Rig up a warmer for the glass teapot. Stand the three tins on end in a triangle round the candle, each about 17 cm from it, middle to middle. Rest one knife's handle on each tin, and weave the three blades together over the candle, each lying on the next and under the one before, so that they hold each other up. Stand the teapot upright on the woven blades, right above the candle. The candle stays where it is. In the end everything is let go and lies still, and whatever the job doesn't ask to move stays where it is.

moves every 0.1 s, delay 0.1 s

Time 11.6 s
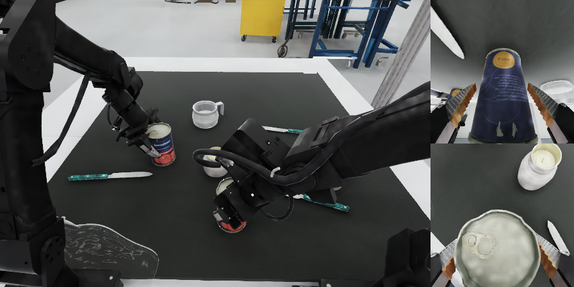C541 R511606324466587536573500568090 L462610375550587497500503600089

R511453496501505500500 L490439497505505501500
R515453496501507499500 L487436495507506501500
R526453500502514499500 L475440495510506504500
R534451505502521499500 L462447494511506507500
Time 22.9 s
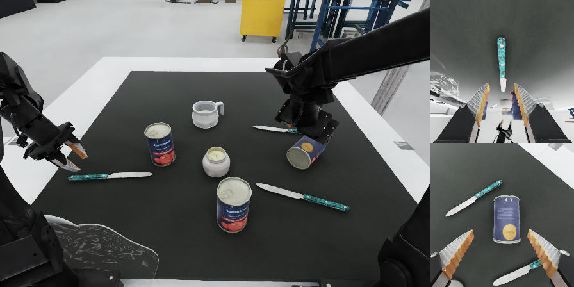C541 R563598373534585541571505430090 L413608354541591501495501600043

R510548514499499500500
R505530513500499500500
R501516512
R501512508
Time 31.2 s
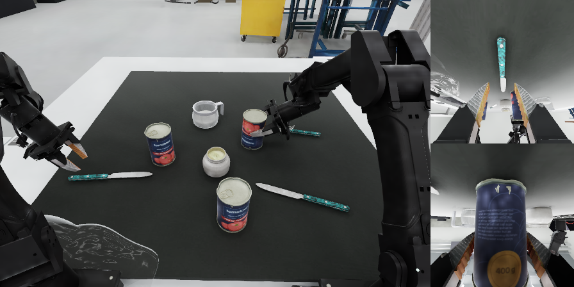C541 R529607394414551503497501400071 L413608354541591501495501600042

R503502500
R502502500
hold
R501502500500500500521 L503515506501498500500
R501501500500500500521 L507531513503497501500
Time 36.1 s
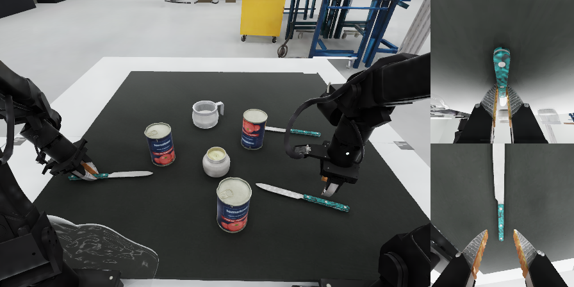C541 R566607335500600500535500594043 L417623355541591502493501600012

R499499502 L500503498
R499499502 L500503498
L501503498
L501503498
L501503498
L500503498
L501503498
L501503498
L501503498
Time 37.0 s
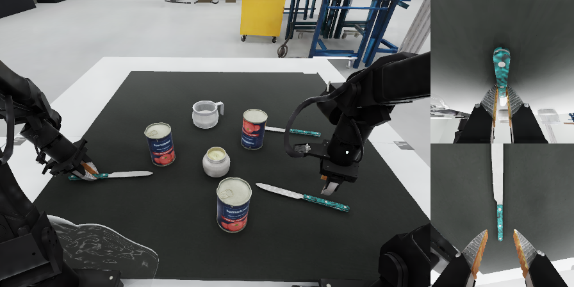C541 R566607335500600501534499594043 L417623355541591502493501600012

L502476501501500499490
L503449504503500499490
L510429496503500501490
L516413492505500503490
L533412484504502504490
L546420477500503503490
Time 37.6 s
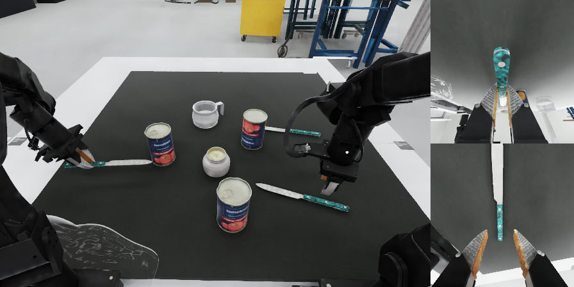C541 R566607335500600501534499594043 L420607355539592506494497600012

L556428486499504501490
L558431499500503500490
L559442518501502500490
L560452529500502499490
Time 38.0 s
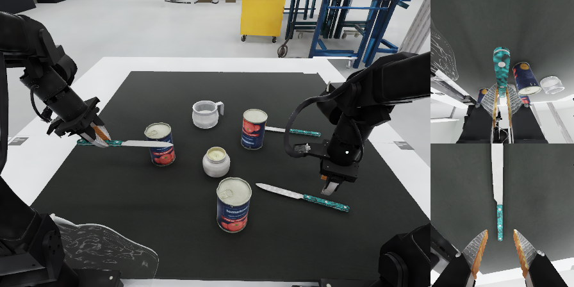C541 R566607335500600501534499594043 L439588354539592504503495600012

L562460538501502498490
L563468544502501497490
L562472545507501496490
L561471545511501495490
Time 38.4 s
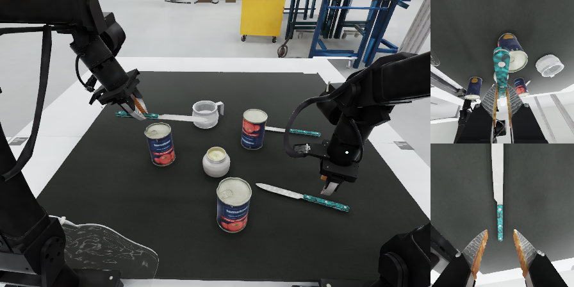C541 R566607335500600501534499594043 L460579368540592503511492599012

L549482528509500496490
L538494513505500497490
L521507498499499500490
L510516494496499503490
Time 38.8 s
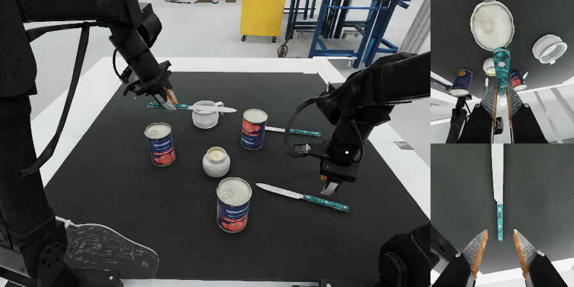C541 R566607335500600501534499594043 L477578374543590505514488598012

L502514496497498503490
L499506500
L498496504503499501490
L498492506505499501490
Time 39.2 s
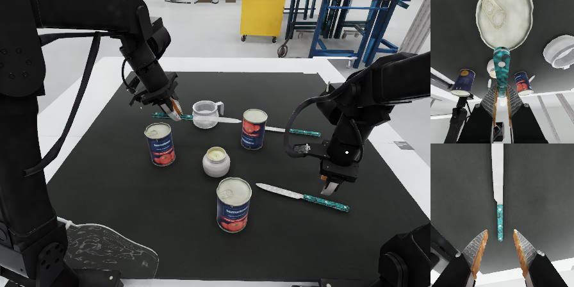C541 R566607335500600501534499594043 L479583371541591498513496599012

L498492506505499501490
L498493505504500501490
L498493504503500501490
L499493503
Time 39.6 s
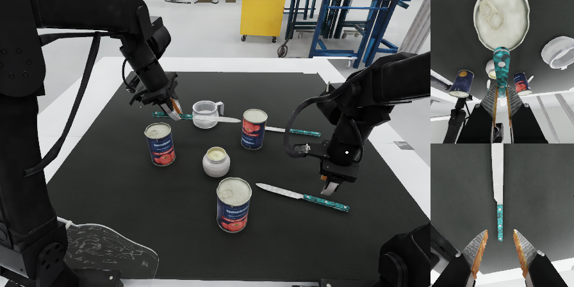C541 R566607335500600501534499594043 L478583372540591500513495599012

L499492502
L500492502
L500492502
L500494501
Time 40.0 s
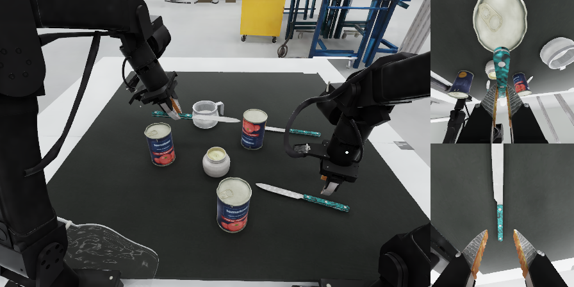C541 R566607335500600501534499594043 L478583373540592501513494599012

L500496499
L499497498
L499498498
L499498498
L499498498
L499498498
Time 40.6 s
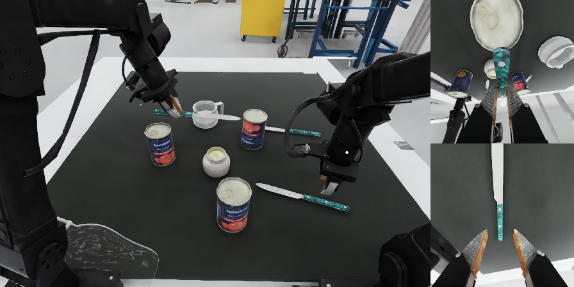C541 R566607335500600501534499594043 L478582373540592502513492599012

L500499498
hold
hold
hold
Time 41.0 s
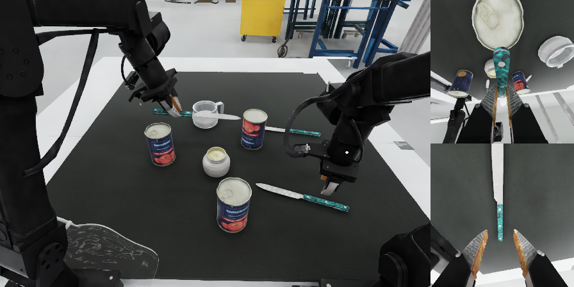C541 R566607335500600501534499594043 L478582373540592502513492599012

hold
R499518504501500501500
R498536508502501501500
R499546504501501501500
R500547497501501500500
R500531499
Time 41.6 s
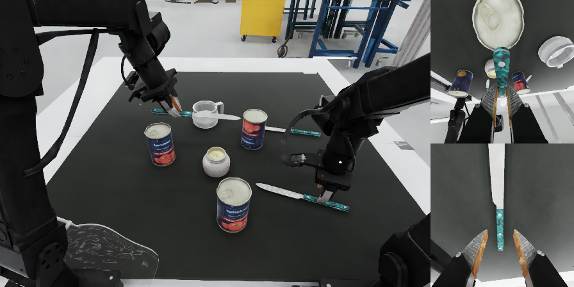C541 R566616335500600497534502594043 L478582373540592502513493599012

R500520502504500500500
R500511504504500500500
R500508502
R500506498
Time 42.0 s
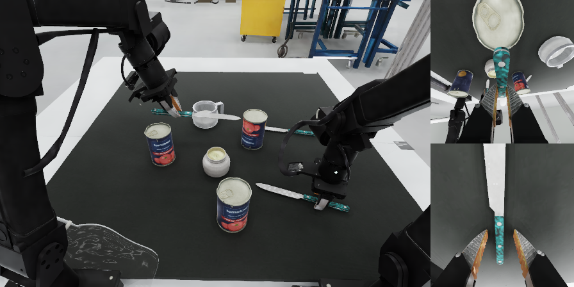C541 R566622336500600500534500594043 L478582373540592502513493599012

R500506496
R500506496
R501506495
R501505495500501500460
